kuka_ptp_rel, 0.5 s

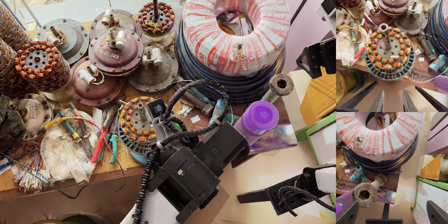R joints -12 78 99 -85 -5 -11, 275 -353 310, 45 -1 -89, 0 -100 1, 94. L joints -66 98 107 -87 -34 -67, 219 43 277, 58 6 -81, 8 -100 -2, 26. Camera 88 86 870, 31 -12 -94, -36 -93 0

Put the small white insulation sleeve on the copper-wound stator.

END
